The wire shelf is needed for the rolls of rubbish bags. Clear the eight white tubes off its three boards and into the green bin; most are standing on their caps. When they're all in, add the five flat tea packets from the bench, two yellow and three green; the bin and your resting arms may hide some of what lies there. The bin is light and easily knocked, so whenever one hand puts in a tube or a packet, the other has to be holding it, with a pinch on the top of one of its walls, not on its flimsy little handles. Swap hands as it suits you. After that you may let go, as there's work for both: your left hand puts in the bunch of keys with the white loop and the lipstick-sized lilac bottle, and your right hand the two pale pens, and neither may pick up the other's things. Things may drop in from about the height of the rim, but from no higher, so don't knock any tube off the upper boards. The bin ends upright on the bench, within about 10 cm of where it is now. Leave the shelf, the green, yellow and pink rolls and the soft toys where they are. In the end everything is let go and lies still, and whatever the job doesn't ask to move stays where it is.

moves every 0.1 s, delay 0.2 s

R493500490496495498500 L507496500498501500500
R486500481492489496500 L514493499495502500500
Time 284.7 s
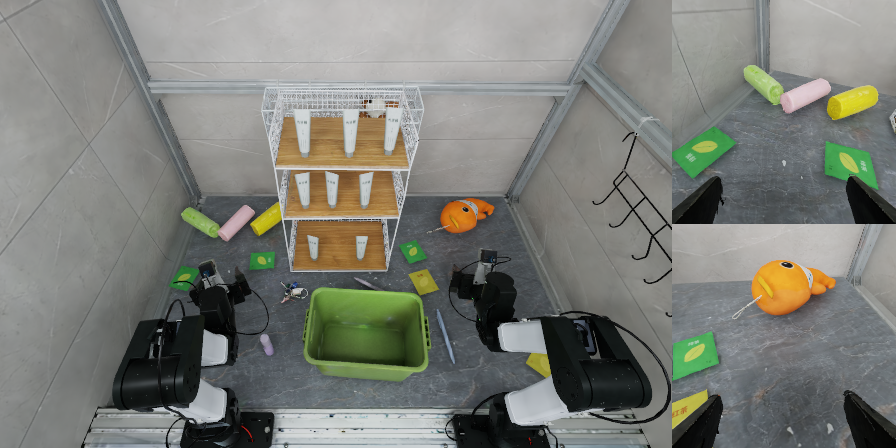C550 R595699378511533594599498489088 L420698373471524593594490532088

R480500470488484495500 L522485499494504501500
R476504464485481494500 L524480500493504502500
R476509463484481494500 L524480500493503502500
R476513463483482494500 L524482500492503502500
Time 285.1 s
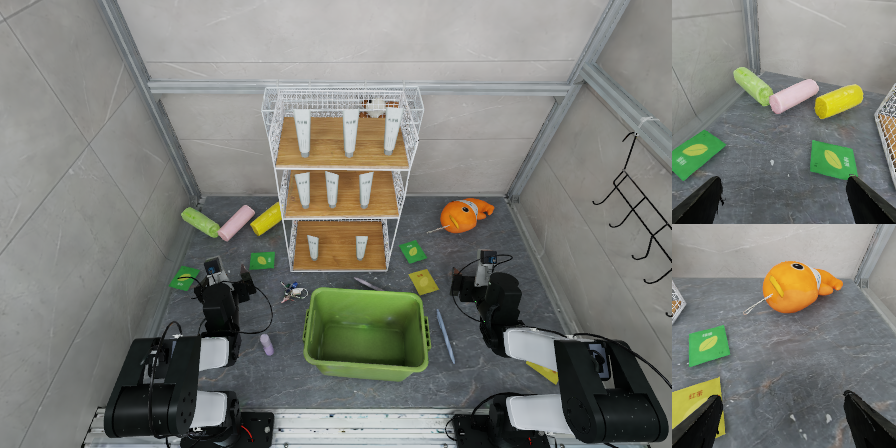C550 R592695374505536593600495497088 L426693373475524594596491527088

R477512466484483495500 L521483500493503502500
R478507468487483495500 L521479501495503502500
R480500472489484496500 L521475501497503502500
R480492475492484496500 L523471502499503501500
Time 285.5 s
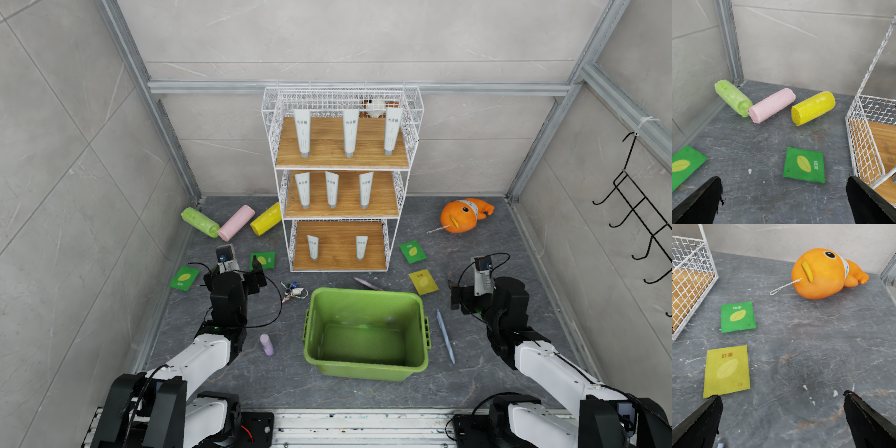C550 R587694366494544590599491511088 L435685374481526595598493521088

R483490482494487497500 L516476502
R482489481495487497500 L516475502499502501488
R482489479495486496500 L518472502499503501488
R481486477495485496500 L523465502501504501493
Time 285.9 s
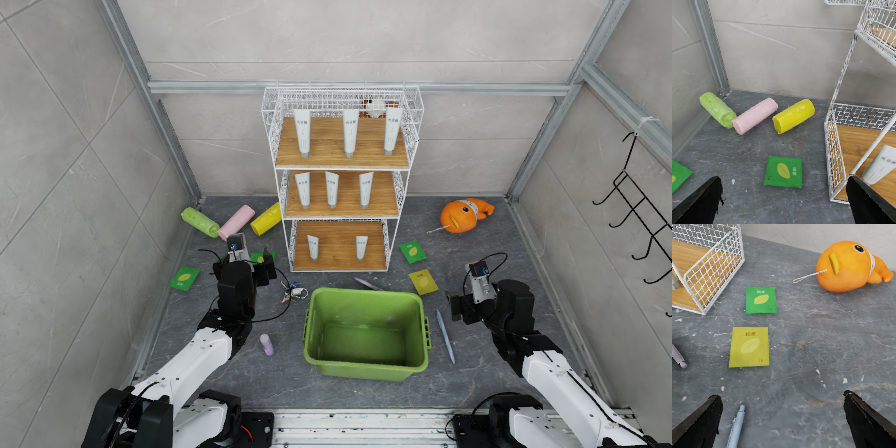C550 R582693358485551585596489524088 L443676375487525596599494515088

R485486482497488497500 L518470501502503501500
R484487482496487497490 L517472500501503501491
R483488479495486497490 L518472500500503501491
R482484477495485496494 L524464502501504501495
